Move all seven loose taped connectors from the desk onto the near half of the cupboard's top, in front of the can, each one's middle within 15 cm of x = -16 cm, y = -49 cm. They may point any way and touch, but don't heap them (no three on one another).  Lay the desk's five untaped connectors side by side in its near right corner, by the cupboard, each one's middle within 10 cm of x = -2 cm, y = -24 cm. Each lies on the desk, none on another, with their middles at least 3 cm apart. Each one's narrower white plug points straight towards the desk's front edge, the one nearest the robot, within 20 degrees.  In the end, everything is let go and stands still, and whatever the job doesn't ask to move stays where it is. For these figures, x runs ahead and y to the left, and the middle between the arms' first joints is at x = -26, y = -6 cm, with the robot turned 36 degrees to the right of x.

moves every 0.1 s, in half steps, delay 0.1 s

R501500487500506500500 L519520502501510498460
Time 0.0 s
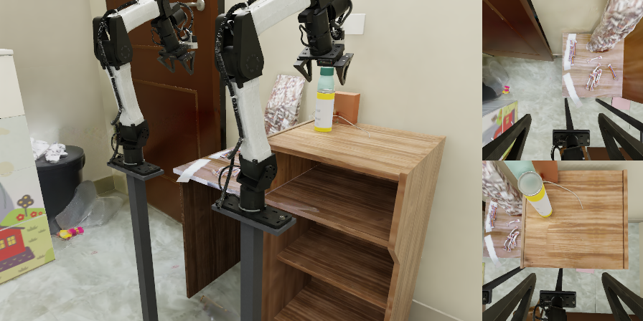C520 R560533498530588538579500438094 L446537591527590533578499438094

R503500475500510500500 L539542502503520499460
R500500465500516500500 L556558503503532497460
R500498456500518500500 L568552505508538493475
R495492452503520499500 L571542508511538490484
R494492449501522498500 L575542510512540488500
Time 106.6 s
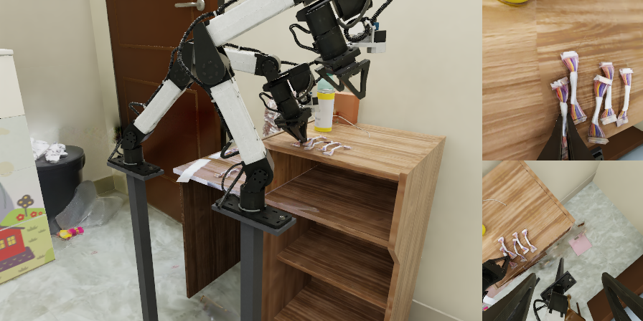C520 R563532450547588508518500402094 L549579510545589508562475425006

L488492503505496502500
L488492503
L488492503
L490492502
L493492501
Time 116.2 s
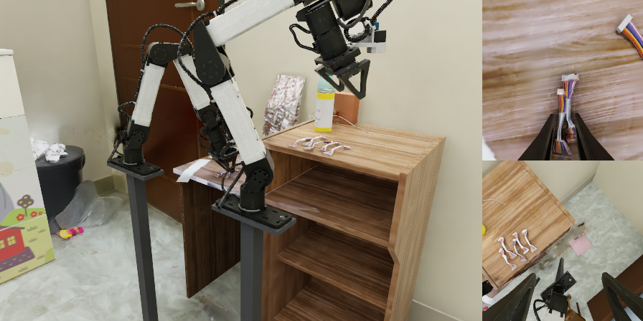C520 R563532450547588508518500402094 L491626566531591526565500424029

L499508497
L497508497
L497508497
L497508497
L499506497
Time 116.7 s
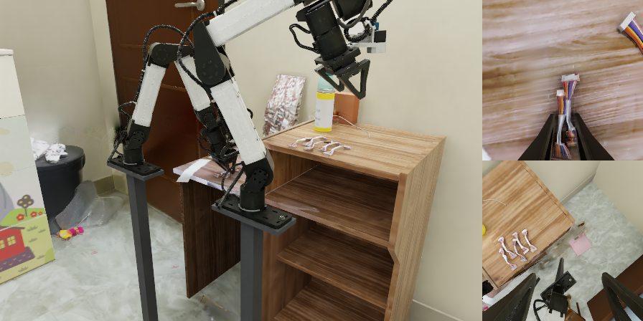C520 R563532450547588508518500402094 L491627566531591527565500424029

L499504497
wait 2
L497502497
L497502497
L497502497
L497502497
L497502497
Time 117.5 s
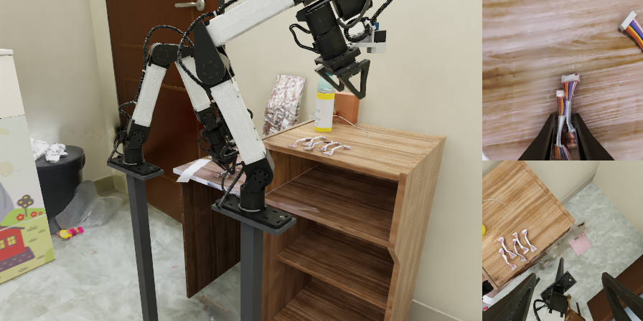C520 R563532450547588508518500402094 L491627566531591527565500424029

L497502497
L497502497
L496502498
L496502498
L496502498
L496502498499500502495
L496502498499500502495
L496502498499500502492
L496502498499500502492
L496502498499500502492
L496502498499500502492
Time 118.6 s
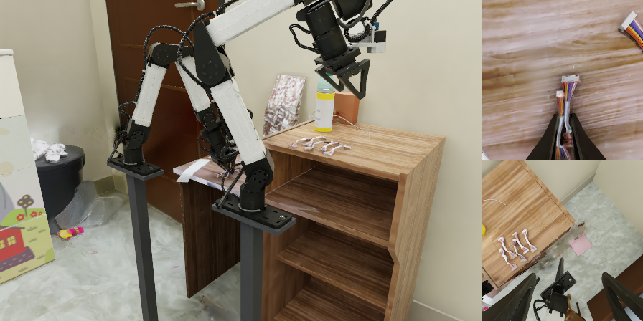C520 R563532450547588508518500402094 L491627566531591527565500424019

L496502498499500502492
L496502498499500502495
L496502498499500502495
L496480498499500502506
L496460498
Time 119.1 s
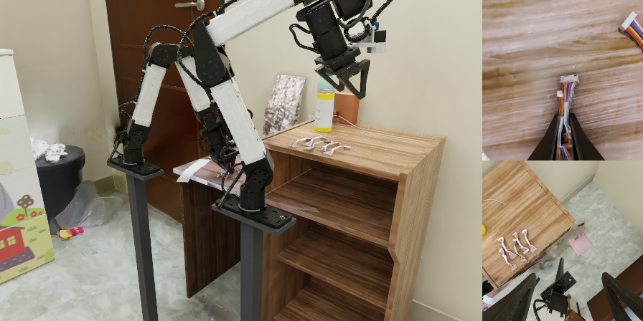C520 R563532450547588508518500402094 L491627566531591527565500424017

L498446499
L502434501
L507444503501500498506
L516454507502500495500
L522462510503500493500
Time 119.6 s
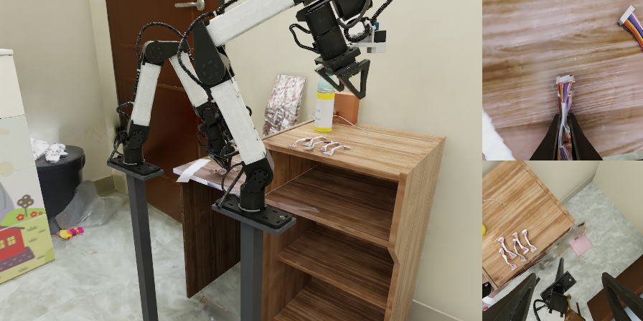C520 R563532450547588508518500402094 L488623565527593525565502424015

L526464510504500491500
L528462511505500489500
L530462511505500489500
L527464512505498489500
L520474509503498493500
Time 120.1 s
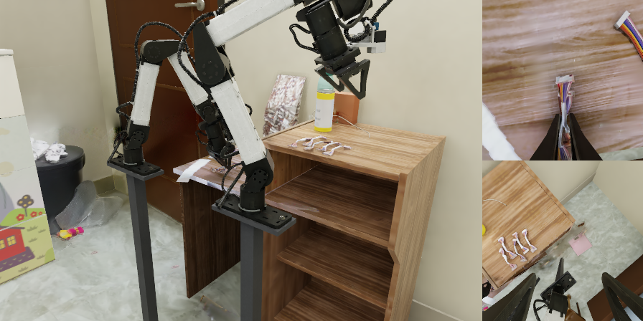C520 R563532450547588508518500402094 L489621565528592525565501424015

L507490503
hold
L496502500
hold
hold
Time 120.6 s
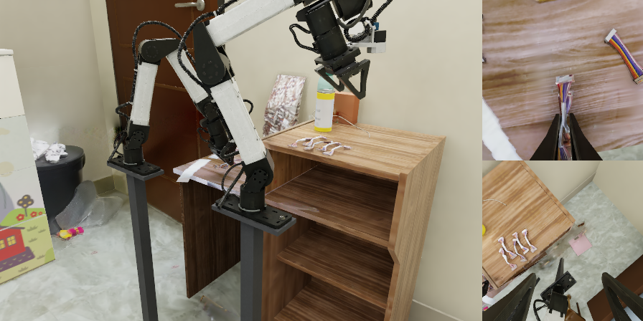C520 R563532450547588508518500402094 L491619566530592526565500424014

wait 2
L510480487
L521458474
L532436464499500497500
L539424458
L530428459
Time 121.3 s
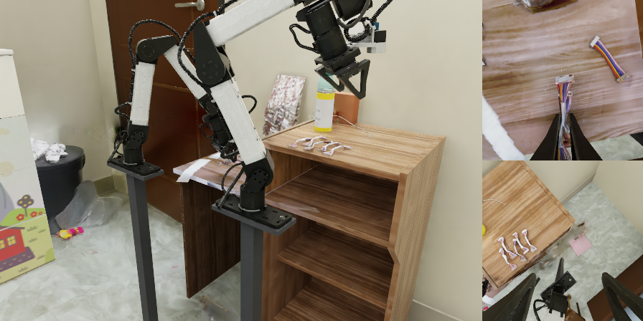C520 R563532450547588508518500402094 L495612562532591525564499423014

L522438457
L515442456499494506500
L515440458499494506500
L516436461500494504500
L517434462501494503500
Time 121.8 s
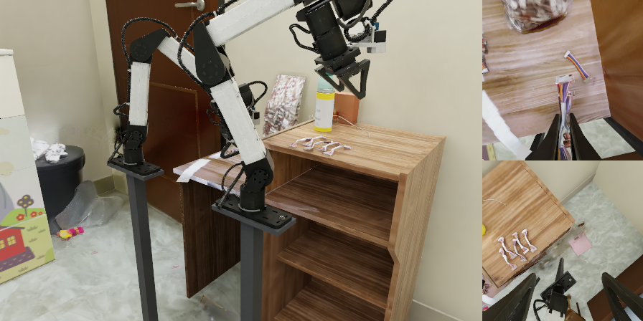C520 R563532450547588508518500402094 L503599554534591524563497422014

L516434459501494503500
L516436459500494504500
L518436460500494504500
L520438461500494504500
L520448461501496507500
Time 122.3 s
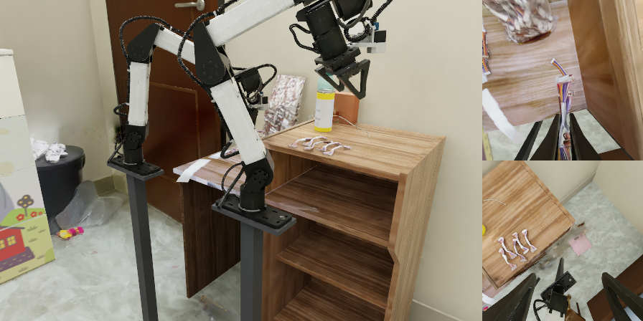C520 R563532450547588508518500402094 L511583545537590523563494423014

L521460459502496510500
L526474457501496513500
L529484456501496513500
L535488457501494513500
L540490456501494512500
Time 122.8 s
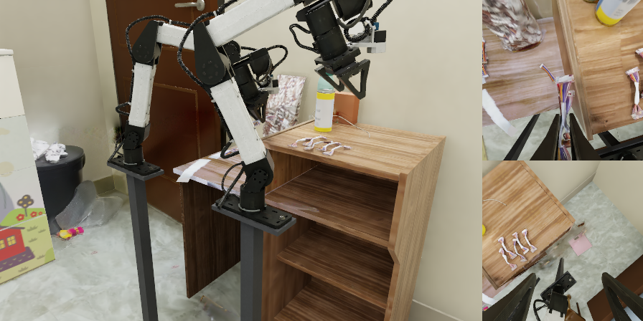C520 R563532450547588508518500402094 L519569536539589521563491423014

L547496455501494512500
L549506454501496512500
L553518456501496512500
L557528458501496512500
L558534458501496512500
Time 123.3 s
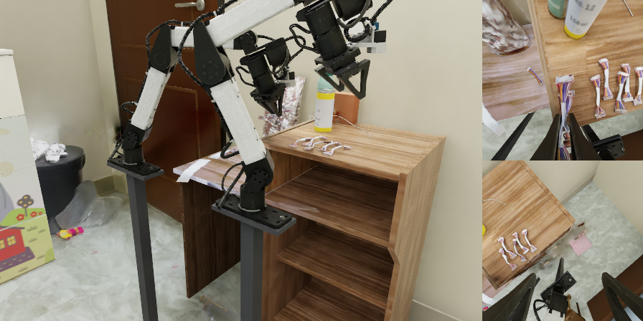C520 R563532450547588508518500402094 L532562526540589519563488423014

L556538459502496510500
L535540472504496511500
L517558481505496513500
L509568489505496513500
L512574492504498511500
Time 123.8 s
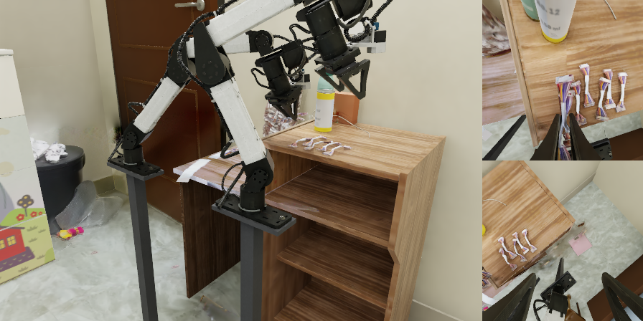C520 R563532450547588508518500402094 L541564520540590518563487424014

L513568491505498509500
L512570492506498507500
L512568492505498504500
L512568492505498504500
L511552494
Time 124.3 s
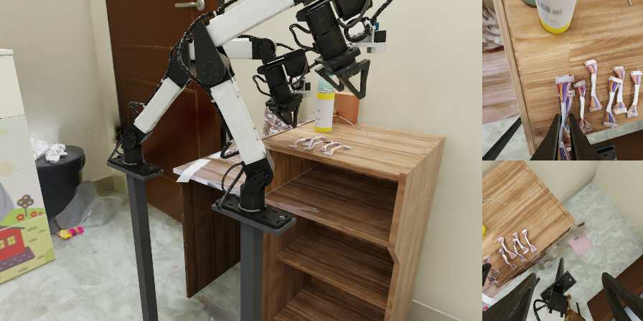C520 R563532450547588508518500402094 L541570519536591518564490424014

L516538494
L513540495
L511538494
L509536495
L509532495
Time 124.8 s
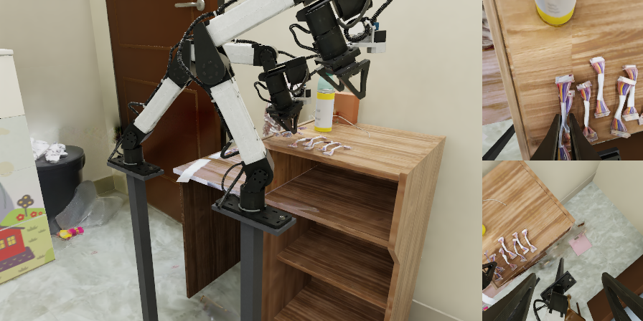C520 R563532450547588508518500402094 L542574519536591518564490424014

L507530494
L507526494
L509520495
L507520494
L504520495
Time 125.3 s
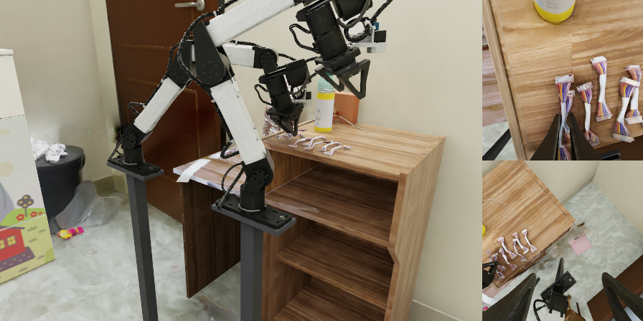C520 R563533450547588508518500402094 L542576519536591518564490424014

L504520495
L503518497
L505510498
L504508502
L501508503
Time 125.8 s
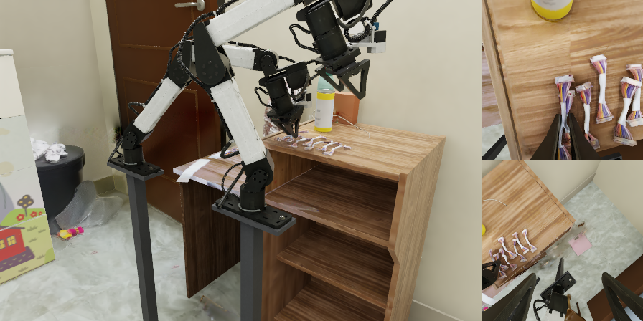C520 R563533450547588508518500402094 L542577518537591520564490424014

L499510502
L500510500
L498510499
L500508500
L500508500
L500508500
L500506500
hold
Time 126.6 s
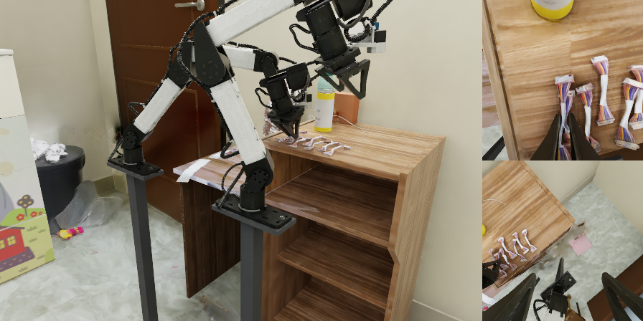C520 R563533450547588508518500402094 L543578519537591520565491424014

L498502499499502502506
L498502499499502502516
L498502499499502502516
L498500499499502502510
hold
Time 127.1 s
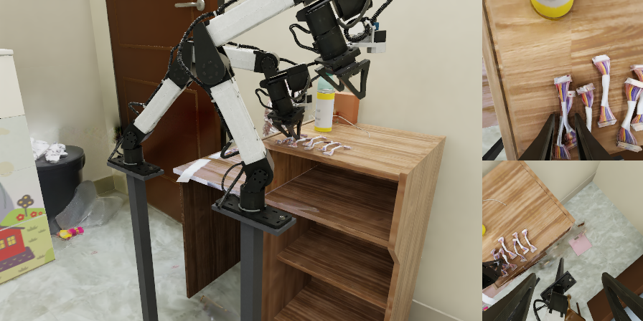C520 R563533450547588508518500402094 L543579519536591520565491424029

L498496499
L498496499
L487470494
L475446491
L457436503500492500500
L441432513501486498500
L426438532503478499500
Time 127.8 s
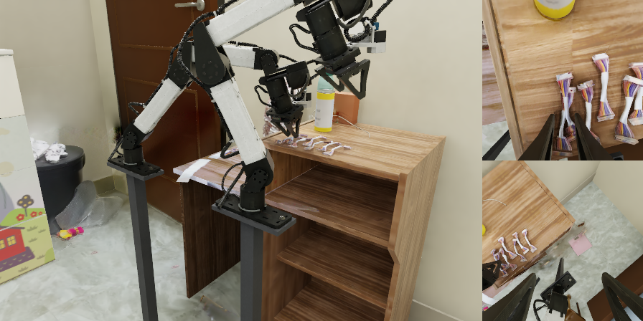C520 R563533450547588508518500402094 L541577518534592521565493425029

L415438552503470497500
L416446563503466497500
L419458571503464497500
L424474580502462501500
L425484587498460504500
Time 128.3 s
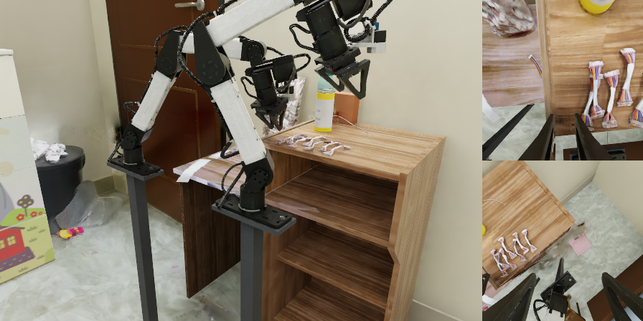C520 R563533450547588508518500402094 L527572524528593525575495434029

L430492587496460505500
L434500582490460507500
L439510576485462509500
L443518568479464508500
L446526561472466509500
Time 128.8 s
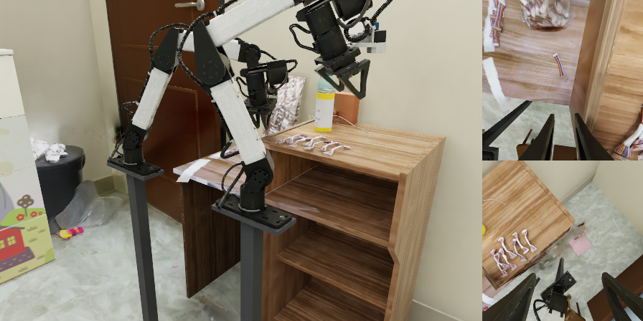C520 R563533450547588508518500402094 L518577540515595527588499452029

L451532555467466509500
L465538543464466508500
L471554535461464509500
L484576517457464511500
L494592504454462514500
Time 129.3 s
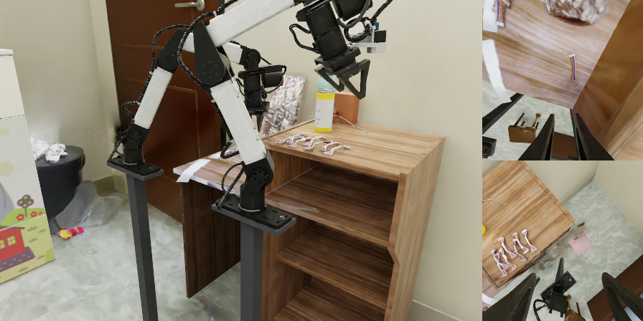C520 R563533450547588508518500402094 L513584553507599513596497472029

L509594489455462512500
L525582478455462506500
L544564471459462499500
L552556469461462493500
L539532478472470494500
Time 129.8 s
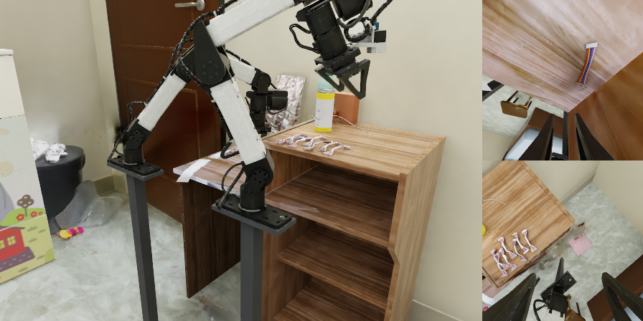C520 R563533450547588508518500402094 L515603552496599490600503492029

L531532479474472495500
L532528484476474496500
L533530484476474496500
L525524489479478497500
L515520491484482497500
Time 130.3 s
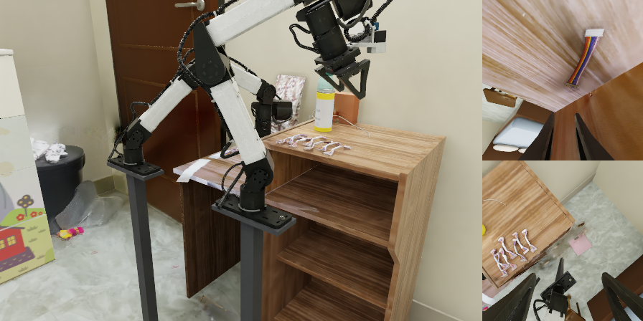C520 R563533450547588508518500402094 L520611548499597478600502505029

L513514495486486496500
L511516496488488497500
L505522498489488500500
L501524498488488501500
L499522497488490501500
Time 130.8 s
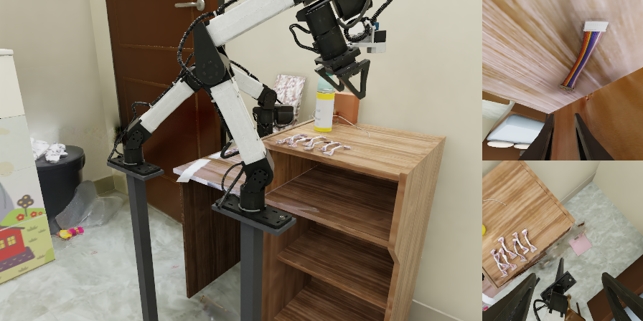C520 R563533450547588508518500402094 L523615547502597474600500509029

L497522497488490501500
L495522496490490502500
L493518497489490504500
L488514497489492504500
L486512496491492505500
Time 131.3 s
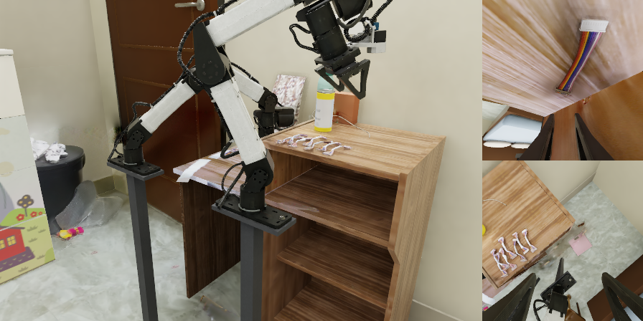C520 R563533450547588508518500402094 L524617547504596473599499510029

L487510499491492505500
L486510498491492505500
L486508498491494505500
L486508498493494506500
L492504499494496504500
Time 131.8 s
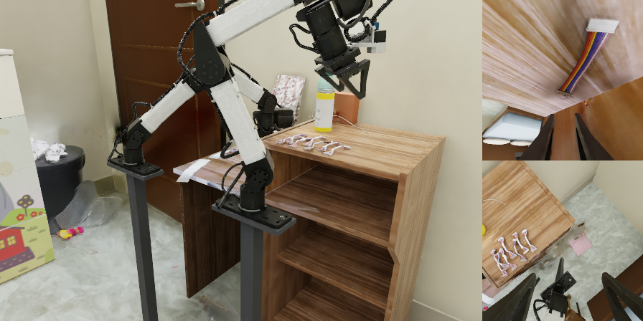C520 R563533450547588508518500402094 L524618547504596471599500513029

L495502496
L495502496
L495502498
L496500498
L496498498
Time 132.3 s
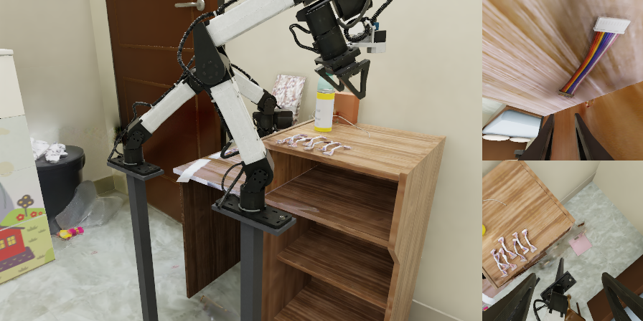C520 R563533450547588508518500402094 L523618546504595469599501514029

L496498498
L496498500
L496498500
hold
hold
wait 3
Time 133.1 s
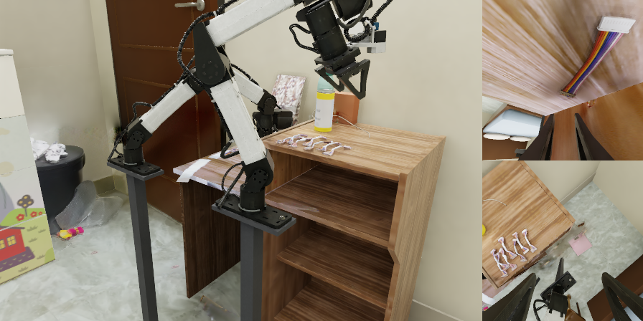C520 R563533450547588508518500402094 L523618546503595469599502514029

hold
L505508504502502496512
L509516509502504495512
L509516509502504495506
L509518509502504495500
L512522508502504495500
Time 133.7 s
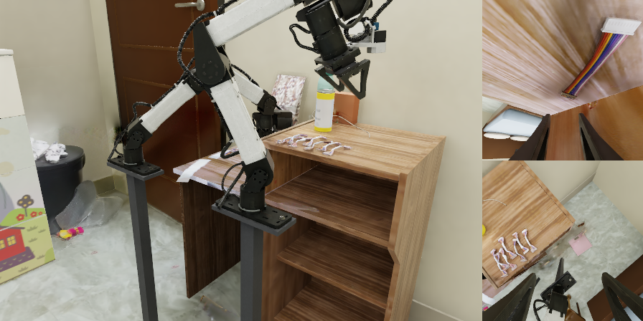C520 R563533450547588508518500402094 L522619546502595469599503514040

L512528508503504493500
L513532506503506493500
L513532506503506493500
L515524507503504493500
L515520507503504493500
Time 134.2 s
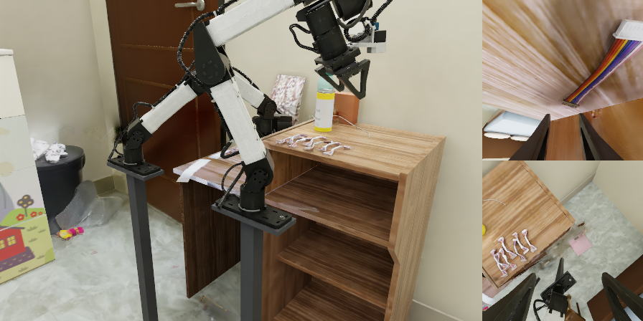C520 R563533450547588508518500402094 L522623546501595468599503514040

L515520507503504493500
L513520506503504493500
L513520506503504493500
L513516506503504493500
L513516506503504493500
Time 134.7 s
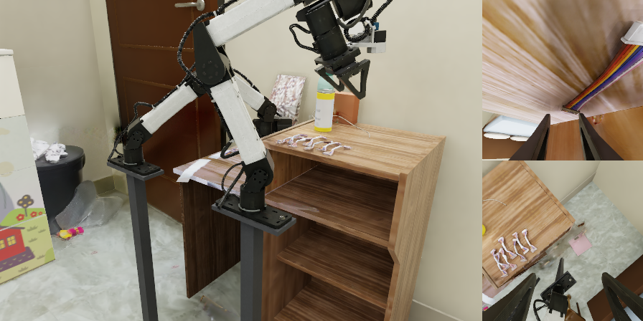C520 R563533450547588508518500402094 L522625546501595468599503514040

L513516506503504493500
L511516505503504493500
L511516505503504493500
L510514507503504493500
L513512506503504493500
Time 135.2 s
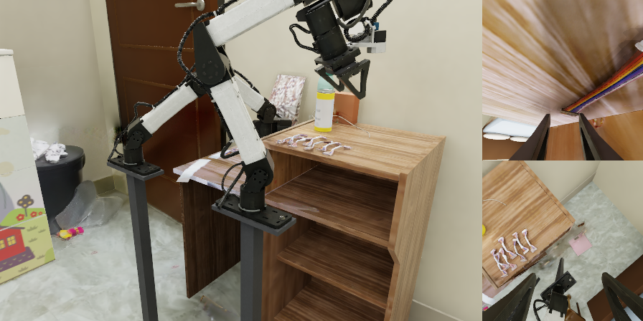C520 R563533450547588508518500402094 L522626546502595468599503514040

L513512506503504493500
L513512506503504493500
L513512506503504493500
L511510505502504495500
L506506505
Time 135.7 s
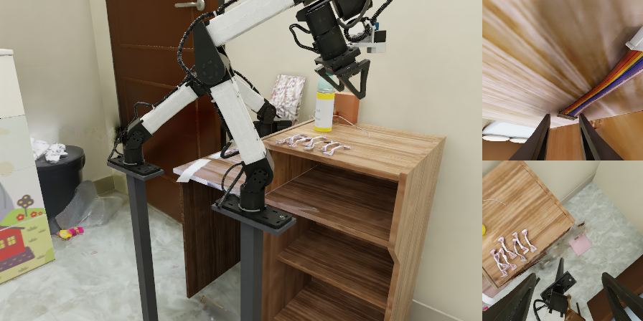C520 R563533450547588508518500402094 L523627547503595469599501514040

L505506504
L503506503
L503506503
L502504501
L502504501
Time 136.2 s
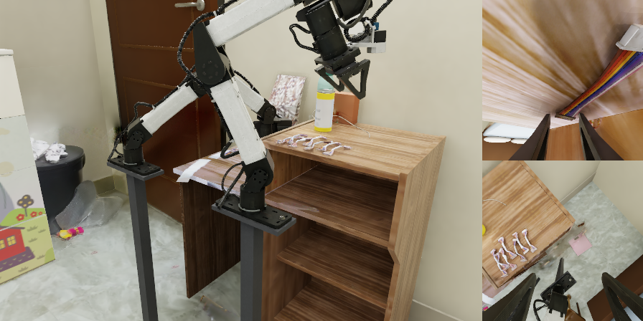C520 R563533450547588508518500402094 L523627547504595469599500512040

L502504501
L502504501500500500495
L502504501500500500495
L499504502500500500494
L499504502500500500494
L499504502502500501494
L500504500502500501494
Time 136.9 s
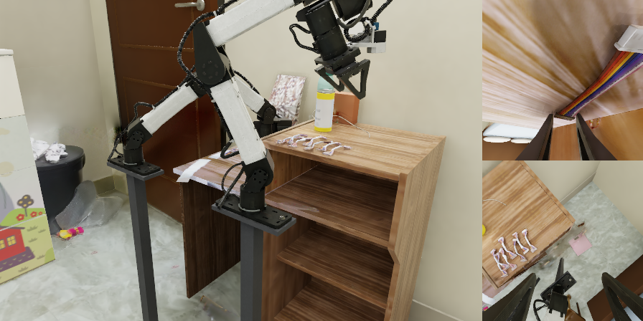C520 R563533450547588508518500402094 L524627547505595468599499513031

L499504502502500501494
L499504502502500501494
L499504502502500501494
L499504502502500501495
L499504502502500501507
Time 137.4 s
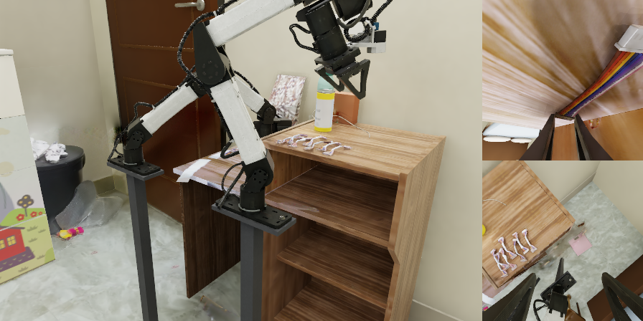C520 R563533450547588508518500402094 L524627547505595468599499513027

L499484502
L499462502
L499450502
L499436502
L497438501
L497442501
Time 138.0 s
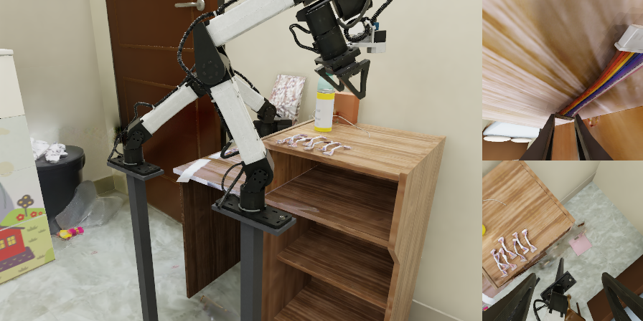C520 R563533450547588508518500402094 L524626547504595468599500513027

L497446501
L499446502
L501446503
L501446503
L502450501
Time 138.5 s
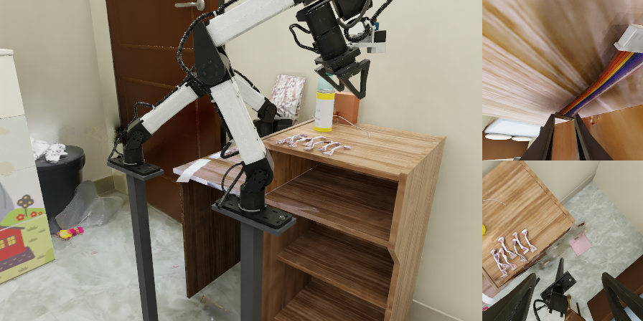C520 R563533450547588508518500402094 L523625547503595467599501513027

L504456502
L505464502
L504482500
hold
L498508499
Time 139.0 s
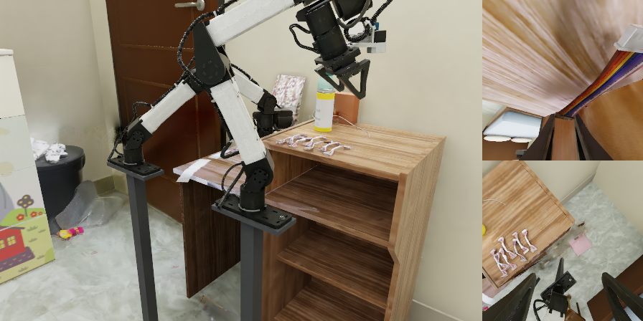C520 R563533450547588508518500402094 L524618547505595469599499513027

L496508498
L499508497
L499508497
L499508497
L498508499
L498508499
L498508499
L498508499
L499508497
L498508499
L498508499
L498506499
L498506499
L475502511502502501500
L455498521
L439490532510512502500
L445464548520522494500
L458446553530532487500
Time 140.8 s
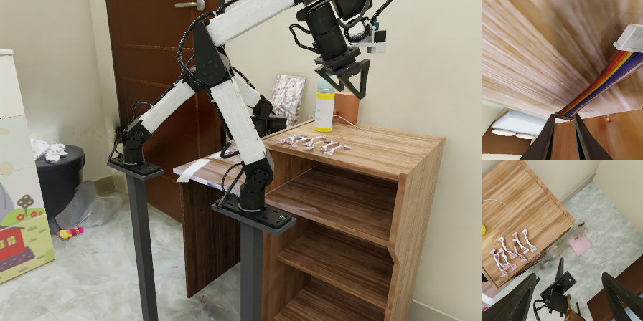C520 R563533450547588508518500402094 L514623548497595468599507511027

L457446551533538486500
L455456550534542487500
L450466552535542490500
L448468556536542488500
L452466557537542486500
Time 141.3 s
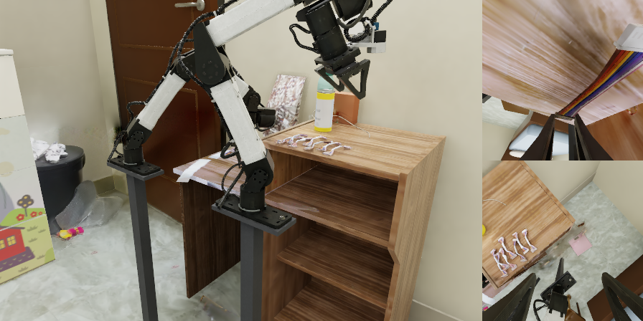C520 R563533450547588508518500402094 L502618554493599484599505489027

L476468548528574482500
L501472538517606481500
L516478527510632483500
L515482520506646487500
L510482516505652489500
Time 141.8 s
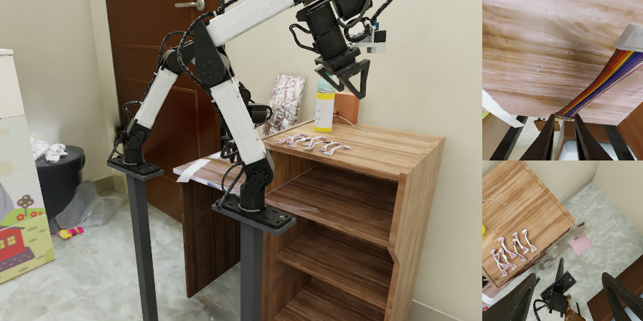C520 R563533450547588508518500402094 L496616559495600496581502442027

L510482516503654488500
L511482514503656488500
L511482514503658488500
L509482513502658490500
L510482511500658489500
